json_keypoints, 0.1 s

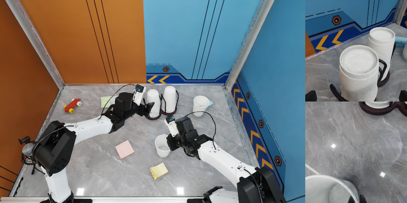R 284 -140 101, 50 39 -77, 50 -86 -11, 7. L 458 -20 186, 77 -55 -34, -58 -81 0, 92. Camera -129 -60 878, 64 0 -77, 0 -100 0
{"right": {"points": [223.2, -187.2, 192.9, 276.9, -128.5, 102.1, 290.4, -151.5, 99.2]}, "left": {"points": [366.3, 45.6, 226.4, 425.4, -65.9, 186.0, 491.0, 25.5, 186.3]}}

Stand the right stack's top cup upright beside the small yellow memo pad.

{"right": {"points": [222.8, -186.1, 192.1, 270.0, -117.0, 102.2, 296.2, -161.6, 96.8]}, "left": {"points": [370.2, 42.1, 223.9, 429.0, -69.8, 183.5, 495.1, 22.3, 183.8]}}
